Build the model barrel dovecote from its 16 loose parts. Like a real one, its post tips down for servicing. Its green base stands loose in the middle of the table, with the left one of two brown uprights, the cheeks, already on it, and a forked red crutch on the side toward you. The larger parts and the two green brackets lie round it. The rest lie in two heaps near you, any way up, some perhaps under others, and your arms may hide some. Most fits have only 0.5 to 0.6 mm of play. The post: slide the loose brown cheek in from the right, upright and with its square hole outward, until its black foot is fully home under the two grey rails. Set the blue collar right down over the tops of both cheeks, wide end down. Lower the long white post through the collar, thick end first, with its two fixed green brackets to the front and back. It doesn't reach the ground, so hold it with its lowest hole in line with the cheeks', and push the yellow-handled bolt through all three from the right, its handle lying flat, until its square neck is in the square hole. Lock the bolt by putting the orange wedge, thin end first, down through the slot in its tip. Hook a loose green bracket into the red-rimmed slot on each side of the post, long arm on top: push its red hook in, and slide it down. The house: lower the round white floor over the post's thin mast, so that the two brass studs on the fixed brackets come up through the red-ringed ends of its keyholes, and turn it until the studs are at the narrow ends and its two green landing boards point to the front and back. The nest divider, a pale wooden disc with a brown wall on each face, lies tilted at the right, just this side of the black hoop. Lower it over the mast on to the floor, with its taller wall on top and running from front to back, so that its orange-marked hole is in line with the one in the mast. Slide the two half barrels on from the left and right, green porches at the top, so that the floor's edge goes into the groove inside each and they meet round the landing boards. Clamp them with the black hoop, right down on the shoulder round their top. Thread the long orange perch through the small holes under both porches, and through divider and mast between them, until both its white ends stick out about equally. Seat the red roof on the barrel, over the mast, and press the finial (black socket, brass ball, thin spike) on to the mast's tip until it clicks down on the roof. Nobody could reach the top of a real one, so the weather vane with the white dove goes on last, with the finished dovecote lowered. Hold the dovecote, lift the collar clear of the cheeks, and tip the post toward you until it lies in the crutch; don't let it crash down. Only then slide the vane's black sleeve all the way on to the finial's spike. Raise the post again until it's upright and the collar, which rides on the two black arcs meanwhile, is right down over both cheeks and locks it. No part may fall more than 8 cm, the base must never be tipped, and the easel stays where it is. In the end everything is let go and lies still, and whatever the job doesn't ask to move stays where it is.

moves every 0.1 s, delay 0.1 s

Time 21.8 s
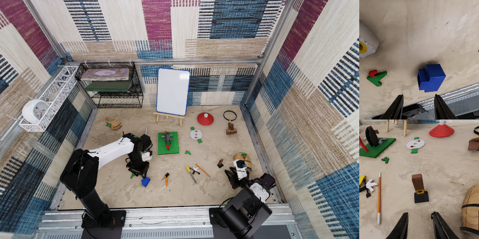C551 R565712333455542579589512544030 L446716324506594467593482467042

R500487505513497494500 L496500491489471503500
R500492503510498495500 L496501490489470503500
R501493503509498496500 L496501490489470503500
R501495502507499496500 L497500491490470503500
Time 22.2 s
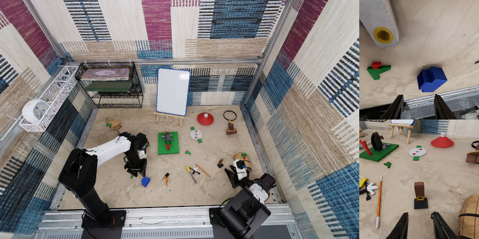C551 R564710334454536581588505548030 L445716324514592464598483495042

R501497502504499498500 L498499493491470502500
L499498494492470502500
L499498495492471501500
L499498495492471501500
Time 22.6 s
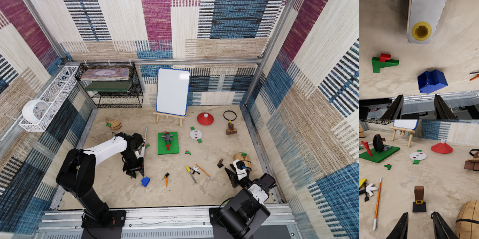C551 R564708334454533582587500549030 L444716324522590463596486523042

L499498495492470501500
L499498495492470502500
L500497496492470502500
L499498497492470501500
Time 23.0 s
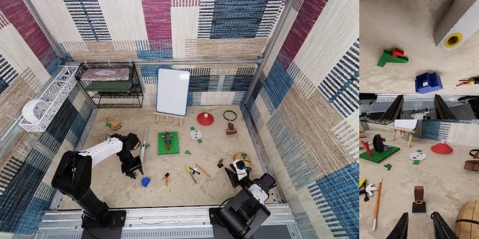C551 R564708335454533582587500549030 L443716324530589466586490550042

L499499497492470501500
L498499496492470501500
L499498496492471501500
L499498496493472501500
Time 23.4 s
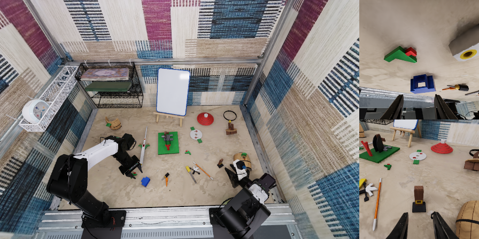C551 R564709335454533582587500549030 L442715325537588472569494572042

L498499496493472501500
L499500495494480500500
L500500495495487500500
L501500495495493499500
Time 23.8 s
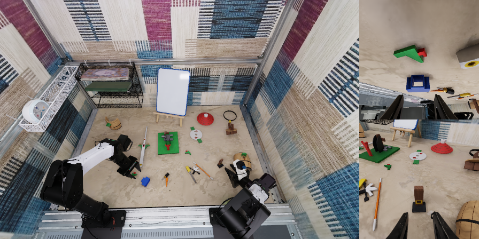C551 R564709335454533582587500549030 L442715326541588478551497586042

L501501494496496499500
L500501493496497499500
L500501493497498499500
L500501493497498499500
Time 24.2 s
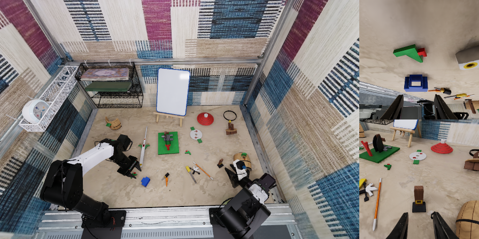C551 R564709335454533582587500549030 L442715326542588478548498588042

L500500495
L500499498
hold
hold
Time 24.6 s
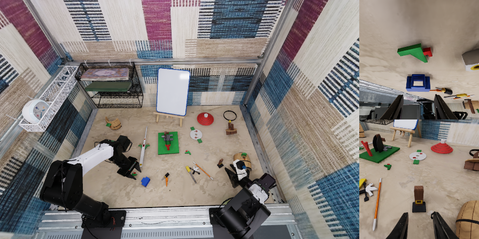C551 R564709335454533582587500549030 L442715325543587477547500588042

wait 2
R498501502 L502503497
R496502505 L504507496500499500500
R494502507 L507510495
R495502509500499499500 L509511498501498499500
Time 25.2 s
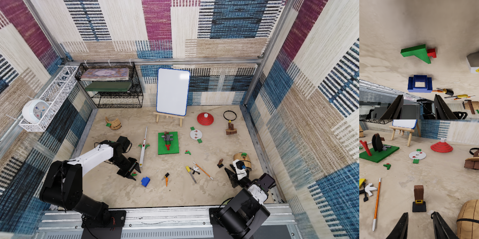C551 R564709335454533582587501549030 L442716323543587477546501589042

R497500511 L511512500
R498500512 L510513502
R497502511 L510514502
R497502512 L510515502
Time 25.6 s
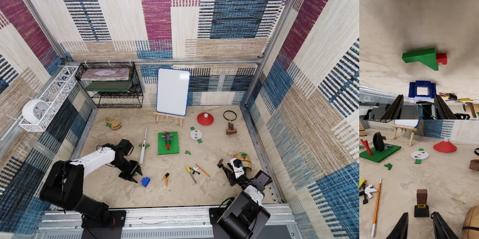C551 R561710337452534581586501550030 L444719321544587477544501590042

R498502512 L510514502
R499501513 L509514501
R499501514 L508512502
R499500514503501498500 L506511501
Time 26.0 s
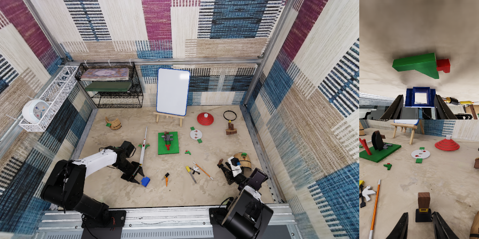C551 R559713339452535580586503551030 L446722321545587479544500590042

R499499513503501498500 L505509502
R501497512504502498500 L504507501
R500497510504501498500 L504506501
R500497509503501498500 L503505500
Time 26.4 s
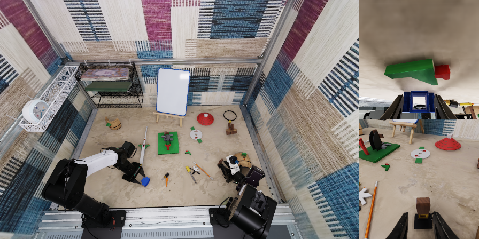C551 R558714342452535580586503550030 L447724321545587479544499590042

R501496507503501498500 L503505499499502500460
R501495505503501498500 L502505499499502500460
R501496504503501498500 L502504500499501500477
R500497503 L500504500500501501477
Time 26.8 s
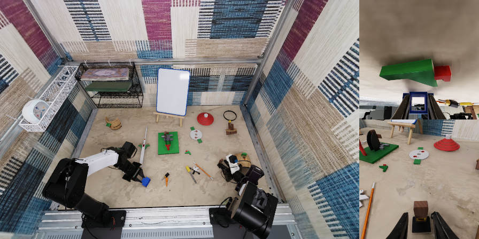C551 R559714343453535581587502550030 L447724321546586479544499590024

R499497502 L499504500500501502477
R500497502 L499499501
R500498501 L498494501
R500498501501500500470 L497490501
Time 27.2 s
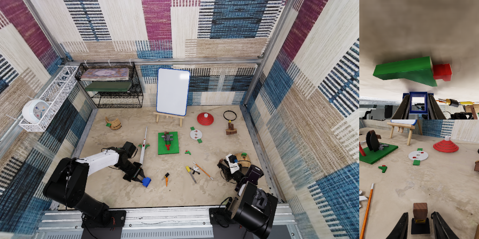C551 R559713344454534582587501549030 L448724321546586478545499590024

R500499500501499500470 L496486501
R500496500500499500485 L497481501
R500493500500499500484 L498478502
R500490500500499500484 L499480502
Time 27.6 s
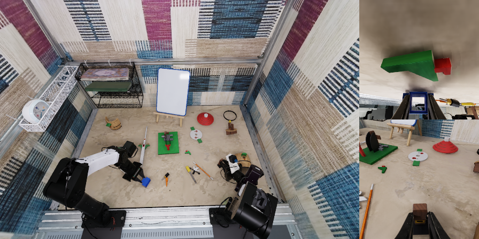C551 R559713344454534582587500549017 L448723321544587477545501589024

R500488501 L499485501
R501491501 L498489500
R501492501 L499490501
R500492501 L499490502
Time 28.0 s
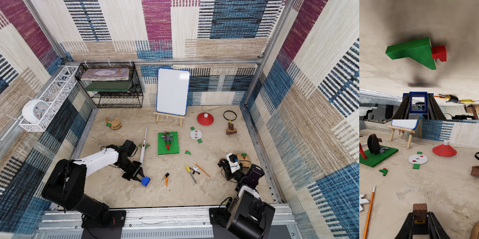C551 R558710344454534582587499549017 L448721321544587477545501589024

R501491501 L499490502
R501489502 L499491502
R501489502 L499494502
R501490502 L499497501
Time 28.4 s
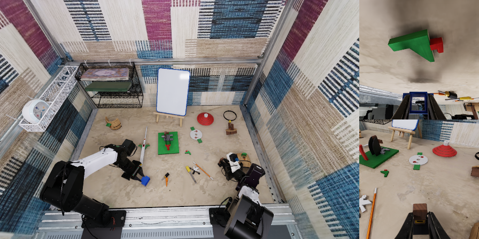C551 R558708344454534582587500549017 L448719321544587478545500589024

R501492502
R501495501
R501496501
R501495502
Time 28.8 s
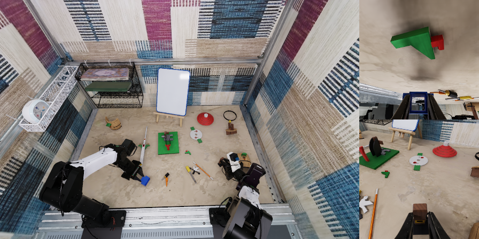C551 R558708344453534582587501549017 L447718321544587477545500589024

R501494502
R501496501
R500498500
hold
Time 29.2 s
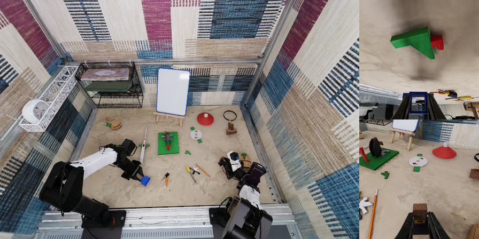C551 R559706344453535581587500550017 L447718321544587477545500589024

hold
hold
hold
hold
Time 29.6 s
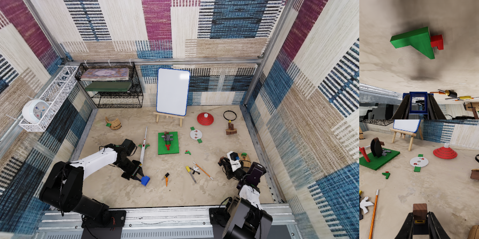C551 R558706344453534581586500550017 L447718321544587477545500589024

hold
R496493509500495500490 L502495515506501500490
R492487518499489500490 L504490529512503500490
R489481524499485499490 L506486539516504499490
R485481528498483499490 L508489539519505500490
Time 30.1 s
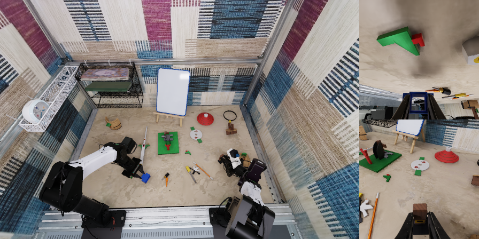C551 R558703348448534578583500556017 L448715326544588483546494589024

R481483527498482499490 L508493537520505500490
R482487523498484500490 L508497530518505500490
R480491523497484500490 L511496531519505500490
R477493524497483501490 L514495532522506499490
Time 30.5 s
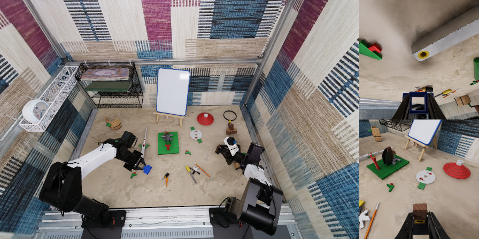C551 R554696359435535568572498570017 L450713336544590496548480585024

R477494523497484501490 L515494531521505499490
R475496523498484501490 L515493532523505499490
R472497522497484501490 L515494531523505499490
R471499521497484501490 L515494529523505499490
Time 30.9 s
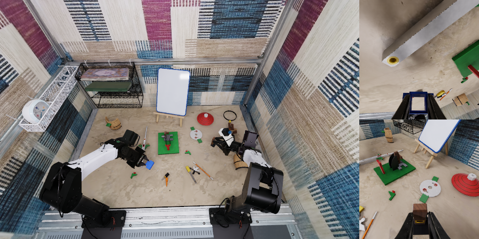C551 R547693369425536555559499581017 L453712343544589510552466579024

R468500521497484501490 L515496528523504499490
R466503519497484501490 L515496528523504499490
R465504519497484501490 L515495529523504498490
R464507517497484501490 L515493530524504498490
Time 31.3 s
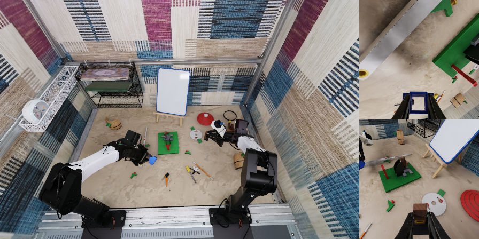C551 R537692378416536541544498590017 L456711350545586524554453570024

R463508515497484501490 L516493529524505498490
R461510513497483501490 L516493528524505499490
R459512510496484502490 L513494522519504499490
R458514508496484502490 L509496516513502499490
